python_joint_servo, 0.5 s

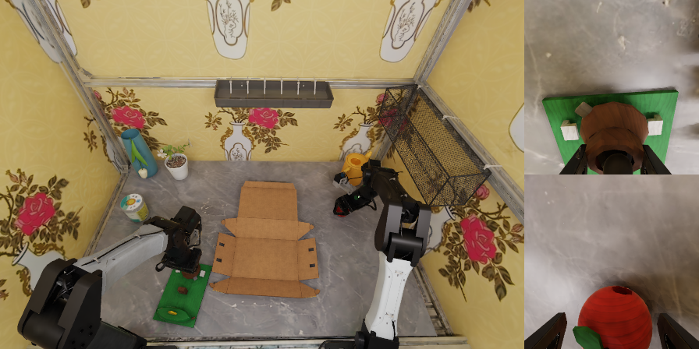R joints -13 133 108 -60 -20 -41, 471 -352 33, 16 31 -94, 51 -84 -19, 75. L joints -22 90 55 -54 1 -7, 241 203 49, 1 -4 -100, -25 -97 3, 39. Camera -68 -16 845, 66 -2 -75, -2 -100 1
right.servo_j([-0.226, 2.318, 1.892, -1.050, -0.350, -0.719])
right.gripper.move(0.075)
left.servo_j([-0.390, 1.567, 0.960, -0.936, 0.026, -0.128])
left.gripper.move(0.039)

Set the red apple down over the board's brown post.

right.servo_j([-0.228, 2.331, 1.900, -1.057, -0.343, -0.720])
right.gripper.move(0.076)
left.servo_j([-0.380, 1.583, 0.920, -0.906, 0.035, -0.127])
left.gripper.move(0.029)
